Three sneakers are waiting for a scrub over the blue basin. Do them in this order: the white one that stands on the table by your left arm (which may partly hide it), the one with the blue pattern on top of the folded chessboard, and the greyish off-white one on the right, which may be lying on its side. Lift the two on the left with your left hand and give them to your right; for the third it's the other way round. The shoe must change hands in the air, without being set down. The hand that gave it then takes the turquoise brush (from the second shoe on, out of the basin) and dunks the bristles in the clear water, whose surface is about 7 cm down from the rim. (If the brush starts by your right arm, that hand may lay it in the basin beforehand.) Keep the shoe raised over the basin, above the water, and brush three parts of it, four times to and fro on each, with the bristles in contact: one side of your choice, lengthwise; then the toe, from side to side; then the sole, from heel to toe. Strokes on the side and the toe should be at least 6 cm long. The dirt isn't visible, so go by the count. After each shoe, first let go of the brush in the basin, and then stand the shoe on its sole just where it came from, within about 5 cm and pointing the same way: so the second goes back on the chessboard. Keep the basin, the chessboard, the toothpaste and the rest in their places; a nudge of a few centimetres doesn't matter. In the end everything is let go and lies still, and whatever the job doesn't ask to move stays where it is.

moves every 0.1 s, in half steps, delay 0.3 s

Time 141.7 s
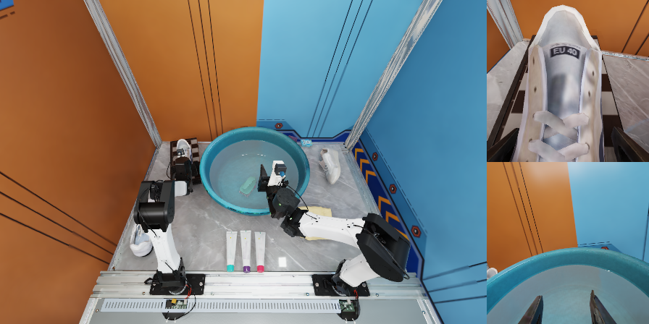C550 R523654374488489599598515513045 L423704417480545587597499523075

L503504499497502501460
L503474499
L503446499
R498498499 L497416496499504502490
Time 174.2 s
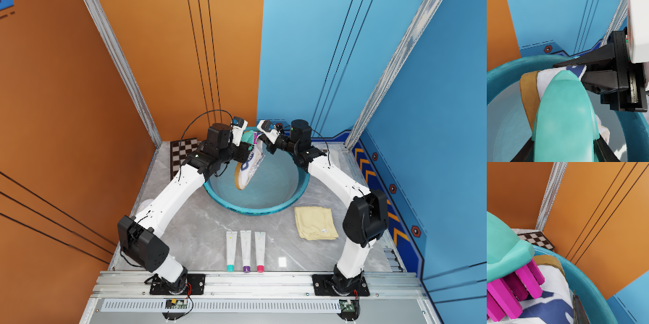C550 R513641406420513558549458577012 L505641384560544567579482441044

R511496513502508501490 L517516536486504509490
R507498508499506502490 L527502566486504509490
R497504501 L525500556490506506490
R481508488496494500490 L522476570495504502490
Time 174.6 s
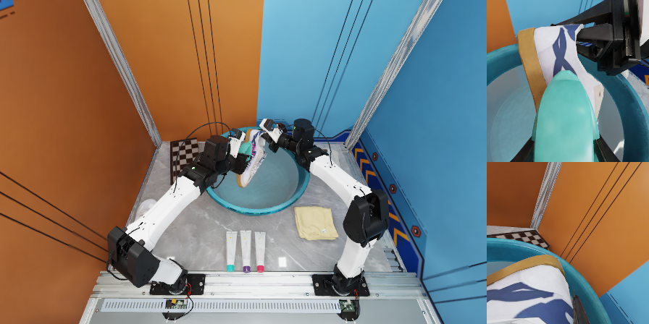C550 R516640409423512562552455573012 L504646380559548565579482441044

R464510474496486500490 L520454592500500500490
R461510471496482500490 L509436574
R465510473496482498490 L490446533504498500490
R485510485496490498490 L480480494
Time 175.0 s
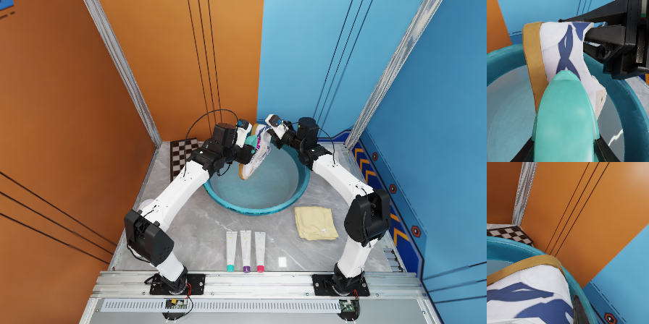C550 R522639413429511569559455567012 L509641390560551562578481440044

R504510500 L488494489
R511510506 L491494495
R512508508 L492492498
R513506509 L492490498
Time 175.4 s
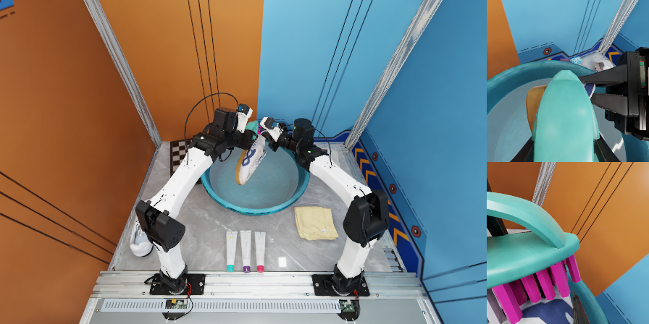C550 R515640409423511562553457573012 L509635395560549563578481441044

R513504509 L492490498
R513504509 L494490499
R512504508 L494490499
R510504507 L494490499
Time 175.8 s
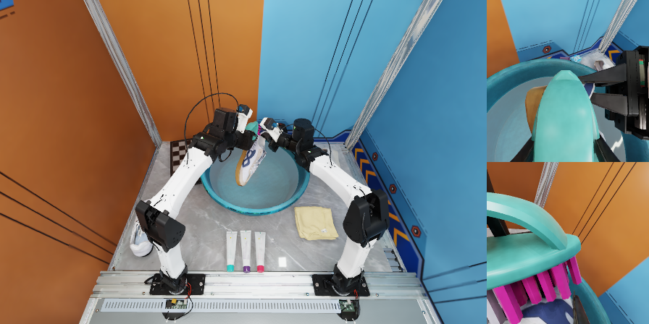C550 R515640409422512562552457574012 L509636394560550563578481441044

R508504506 L498490499
R506504505 L501488498
R506504505 L504490497
R506504505 L503494499
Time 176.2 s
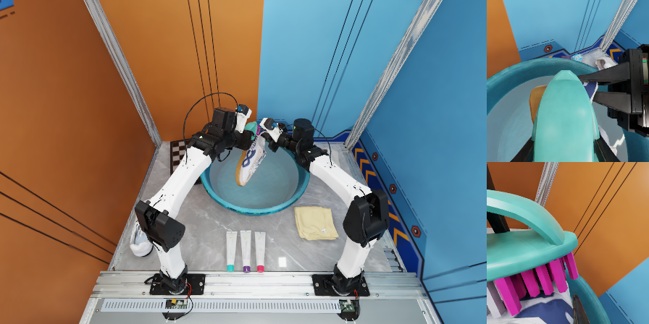C550 R515640409422512562552457574012 L508636395559551563579482441044

R506504505 L503494499
R504504505 L503494499
R504504505 L503494499
R504504502 L503496499
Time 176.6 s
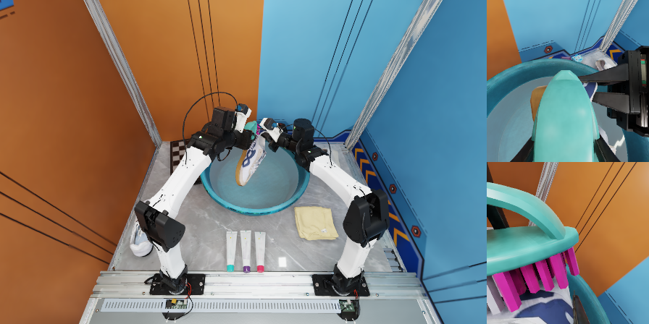C550 R515640409423512562552457573012 L508635395559550563579482441044

R502504501 L503496499
L503496499
L503496499
L503496499
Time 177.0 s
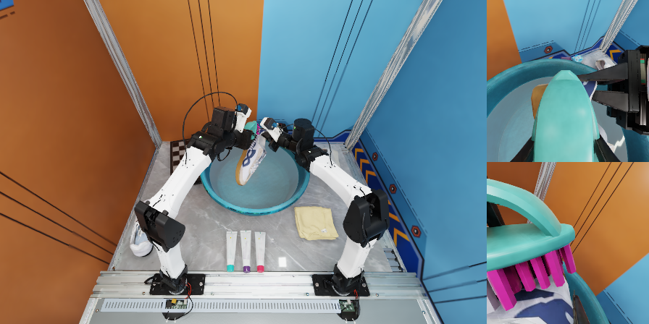C550 R516640409423512563553457573012 L508635395559550563579482441044

L503496499
L501496498
L501496498
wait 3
L500504500
L500506500
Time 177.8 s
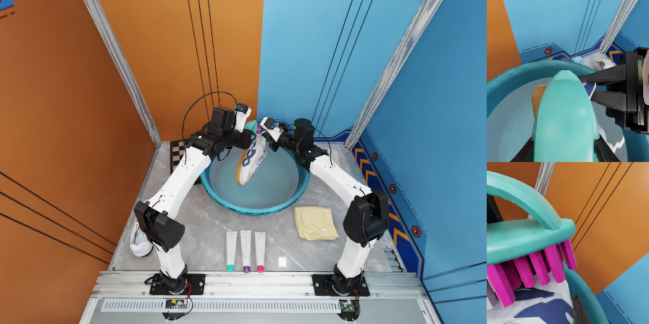C550 R516640409423512563553457573012 L508634395559549564578482441044

L500506500
R500502500 L496496495
R502502501 L489486490
R511506506498504504490 L479478476503496495490
R519508512494506508490 L470468462505494491490
R534512522488512514490 L460470450512488486490
R544504527487518520490 L458472451516482481490
R552502534487522525490 L457486453519478476490
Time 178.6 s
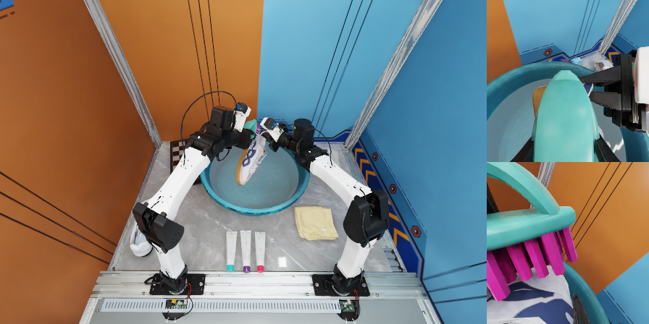C550 R517642410424513563554458573012 L506632391560548564578482441044

R554500535485526528490 L460490459523474473490
R558494537483528534490 L461494462527470469490
R559492538482530538490 L464492461532468465490
R560488536481532542490 L466494462534466461490
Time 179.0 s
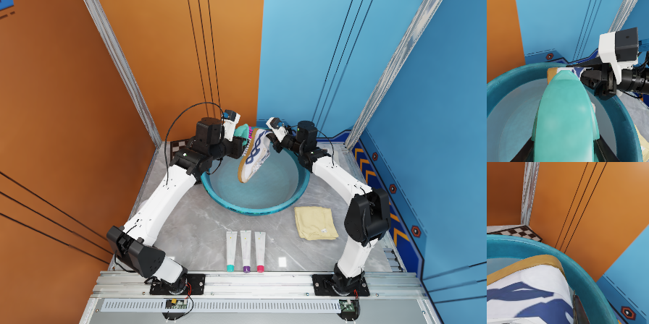C550 R524646414429514569563469571012 L499630380559537572580478445044

R561490534478534543490 L464490465536462460490
R554484526477532544490 L466492474535462458490
R550480521476532546490 L468496479535460458490
R537472506473528547490 L473504491533460458490
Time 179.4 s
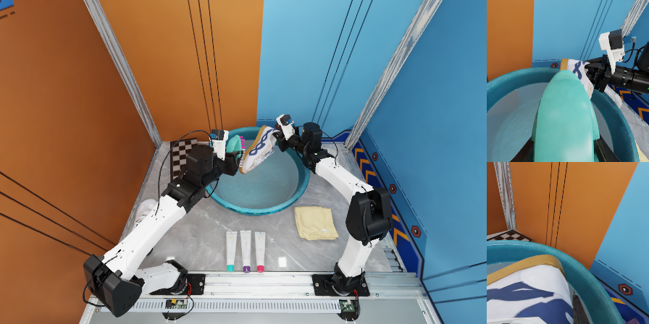C550 R533649418439514578577488563012 L495632370555518582583473450044

R529466492472526549490 L479510498532462460490
R518464482478520543490 L487506516526466466490
R508470480483514534490 L492502529520472474490
R502480483487510525490 L498502535513478480490
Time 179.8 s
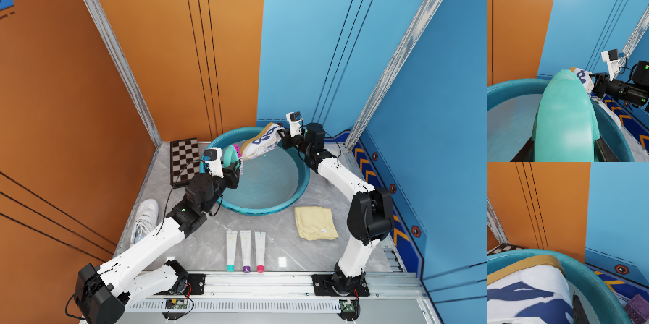C550 R539649420448515584585511551012 L494636365545497589584466457044

R499492488489506517490 L498508530507484486490
R497498494492504512490 L501514523505490491490
R494498495495502509490 L504520522500492496490
R495496497499502506490 L508528524497494501490
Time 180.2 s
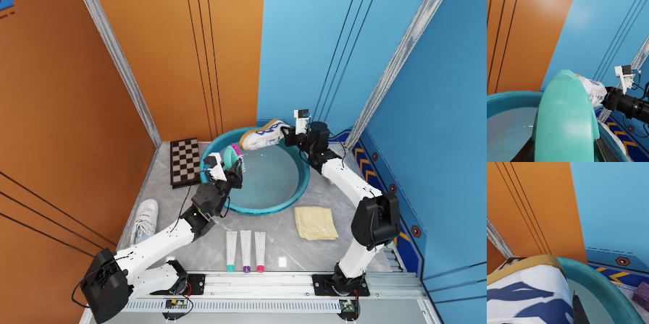C550 R541645418452514586586525544012 L494635368535483592583461461044

R493492496 L509532527495494502490
R493490496 L510532528494496503490
R493490496 L509528522494496503490
R493488496 L507522517495496502490
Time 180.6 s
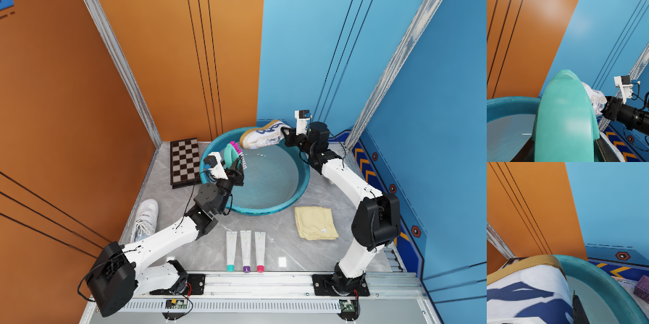C550 R542646418453516587586528542012 L495634370533480592583460461044

R495488497 L502516514495496502490
R498488499 L502516514495496502490
R500488500 L502516514495496502490
R502490501 L502516514495496502490
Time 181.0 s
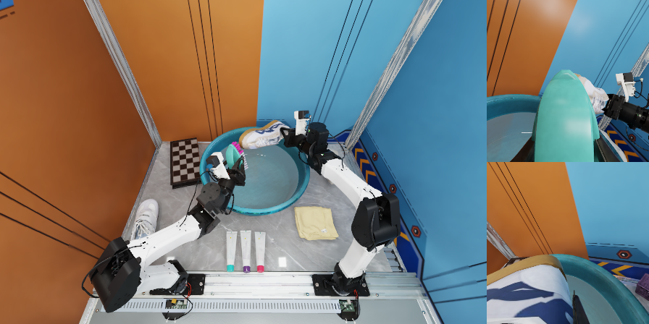C550 R541646417452516586586529542012 L495636371533480592583460461044

R501492503 L503514513496496503490
R501496503 L500508509
L497502505
L496496503
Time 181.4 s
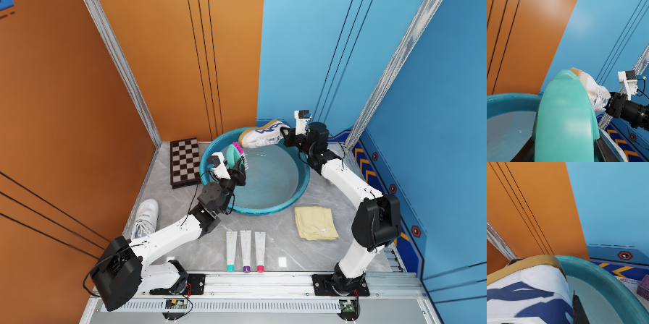C550 R541645417452515587586529542012 L496638372533482593583460462044

hold
hold
hold
hold
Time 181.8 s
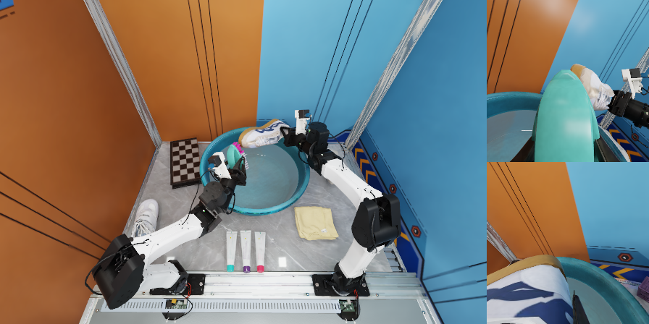C550 R541645417452514587586529542012 L496638372532482593584460463044

hold
L510510521500504500490
L519518541500508500490
L525500551496508503490
L532474543496512503490
R491502495 L528446533496510503490
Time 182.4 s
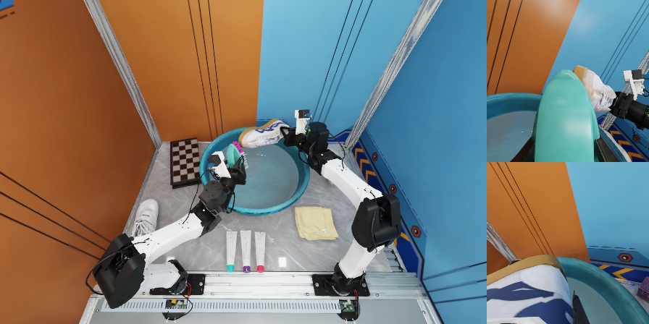C550 R541645417452514587586529542012 L495639376531483594584460465044

R480502492499490497490 L526436529495510504490
R476504490500488496490 L521434520495510506490
R476506490500488496490 L517436515492510507490
R476506490501488494490 L512434511498508504490
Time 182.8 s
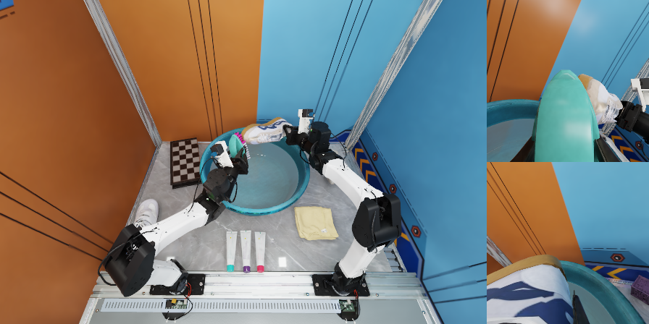C550 R544644419457513589587531537012 L498631383531482593584459464044

R479506489500490496490 L507432508504504497490
R484506492499492497490 L504486493506504497490
R489506494499494497490 L501538480507502495490
R495506497 L499558475507502495490
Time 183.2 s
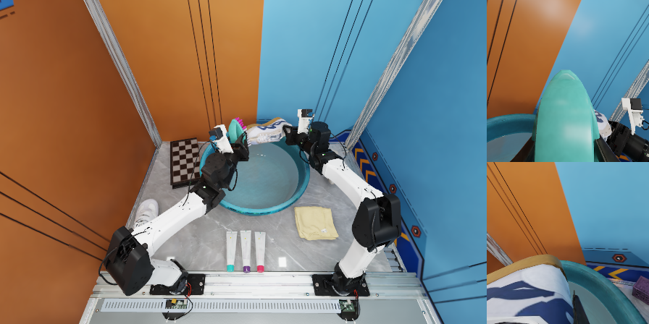C550 R543644418455513588587530539012 L498617385532481593583459463044

R496504498 L501574471505502498490
R498496499497500510490 L500582473
R501492503496502512490 L504582479
R504488505498504512490 L508602480488504510490
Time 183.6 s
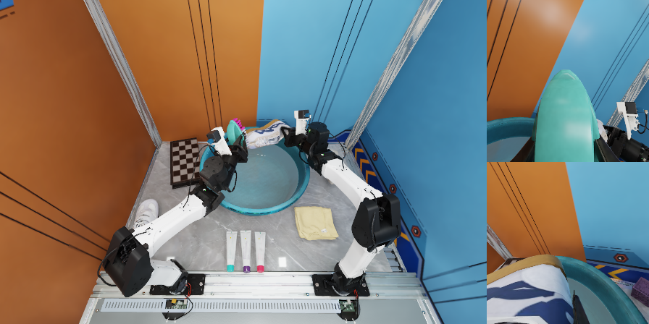C550 R541646417453516587587524543012 L496621383531475592582457461044

R508486506498506512490 L511614479483504516490
R508486506500506509490 L513610480480506517490
R510488507501506507490 L522572505479506518490
R510488507503506504490 L531528527479508518490
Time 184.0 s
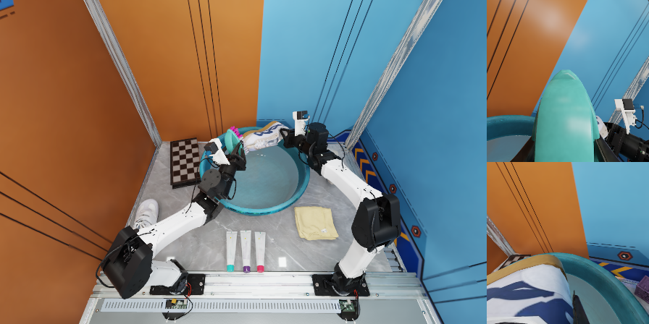C550 R540647416451517586586527544012 L495628379530472591581456460044

R510488507504506502490 L533496537479508518490
R510490507506504497490 L537482537482510518490
R504496502507500490490 L531474527483510516490
R495504497505496487490 L524462519486510513490
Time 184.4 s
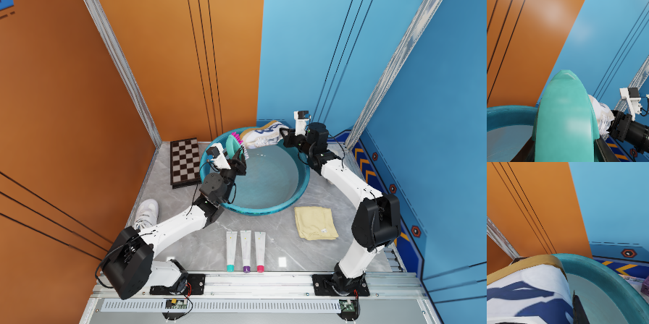C550 R541645417452515586585534541012 L496629381531477592582457462044

R488512494504494484490 L517444511495508506490
R484516492501492485490 L512428508505506498490
R484518492501492485490 L508478493509504496490
R490516493498494490490 L504536479509504496490
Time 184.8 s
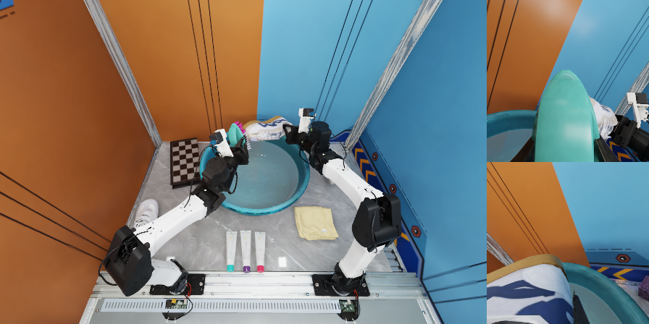C550 R543643418456512589585535538012 L498621385531483593584459464044

R494516495497496494490 L503560477506504497490
R497512496 L501572471505504498490
R500502500496500507490 L501576471
R502496501496500512490 L504574475
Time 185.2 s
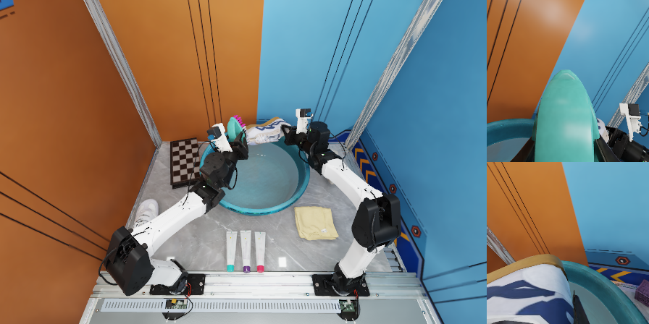C550 R541645417454515587587525542012 L497621384531478593583458463044

R507492504498504512490 L507592477491504509490
R508490506498506512490 L512610477484506514490
R510490507498506512490 L513610480480506517490
R510490507499506511490 L523572503479506518490
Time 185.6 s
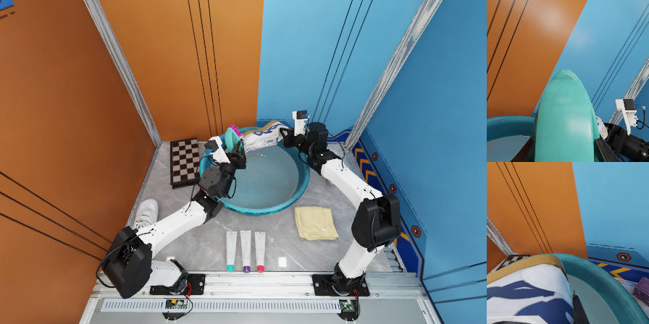C550 R540646416451517586586524545012 L495625380530471591580456460044

R512490508501506507490 L534530526479508518490
R512492508503506504490 L535498536479506518490
R511496506503504499490 L537486537480508517490
R502504501502502492490 L528478528482510518490
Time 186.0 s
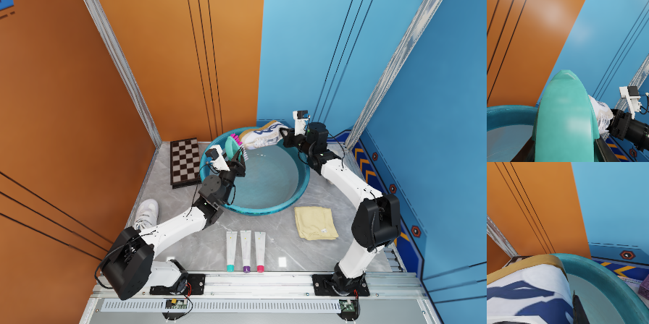C550 R539645416451516586585530543012 L495631379531475592581457461044

R495512497502498488490 L520466522484510514490
R489516494501494485490 L518448518491508509490
R486516493502492483490 L517432515499508502490
R486516493501492485490 L512454504502508501490
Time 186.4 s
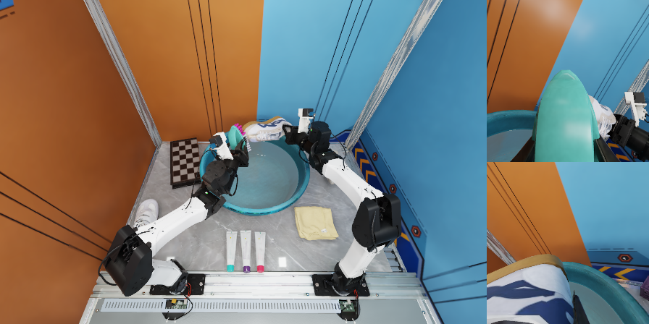C550 R543643418455512589585536538012 L498624384532482593584459464044

R488514492499494488490 L506484492499508502490
R492514494497494492490 L506502485498508504490
R496512495 L502498479502506501490
R497508496 L499490472505506498490
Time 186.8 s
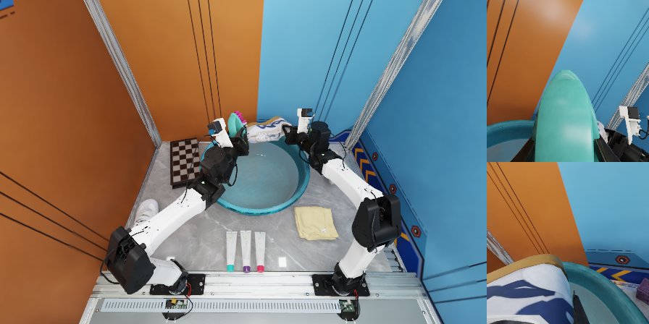C550 R542643418454512588586530541012 L498615386531482593584459464044

R496504498 L498486470505506498490
L496484469506506497490
R505500503 L499484472506506497490
R507498504 L502490479504506497490
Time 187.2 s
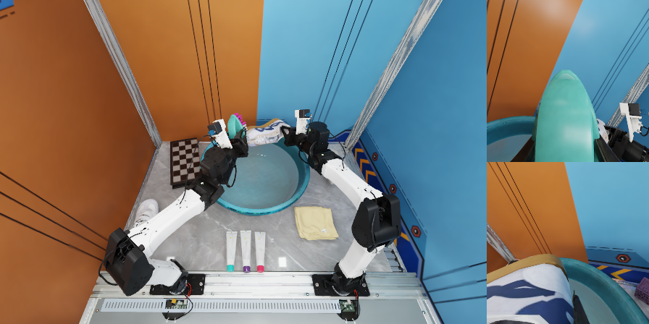C550 R541645417452515587586528543012 L497616385532484593584459464044

R515496510499510506490 L506500485503506499490
R522494514499512506490 L508506488
R524494515499514506490 L508506488500506500490
R524494515499514506490 L509508487500506500490
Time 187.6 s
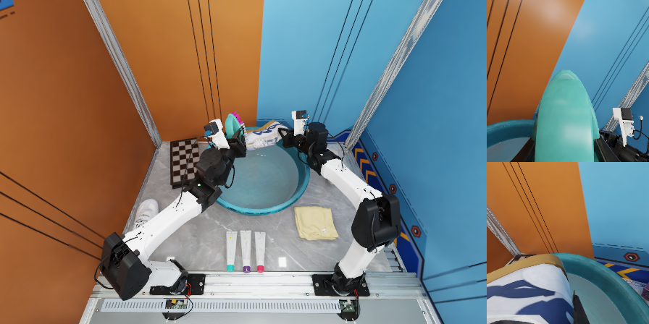C550 R538646415448516584584527547012 L496613383531481593583459463044

R522494514500512504490 L507508490
R519494512500510504490 L505506491
R512494508503508504490 L505502496
R509494505 L503496495
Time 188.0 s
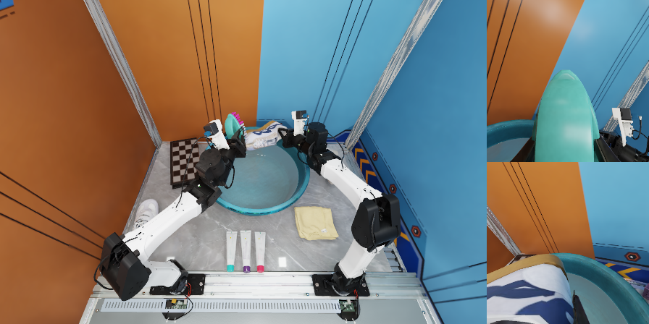C550 R538646416449516585584528545012 L495614382532481593583459463044

R507494504 L502494496
R504496502 L501496498
hold
hold
